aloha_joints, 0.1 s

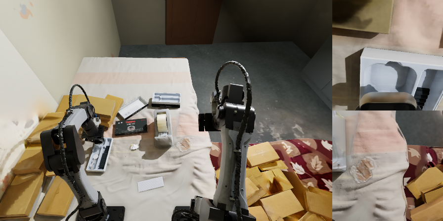R joints -12 77 99 -83 -5 -12, 276 -256 310, 49 -1 -87, 0 -100 2, 93. L joints 15 111 83 -63 1 8, 341 297 54, -3 -3 -100, 12 -99 2, 44. Camera -94 -64 849, 63 -1 -78, 0 -100 1
[0.257, 1.945, 1.442, -1.101, 0.018, 0.140, 0.47, -0.217, 1.339, 1.725, -1.452, -0.091, -0.204, 1.00]

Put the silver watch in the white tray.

[0.245, 1.919, 1.390, -1.015, 0.009, 0.272, 0.42, -0.217, 1.339, 1.725, -1.452, -0.091, -0.204, 1.00]
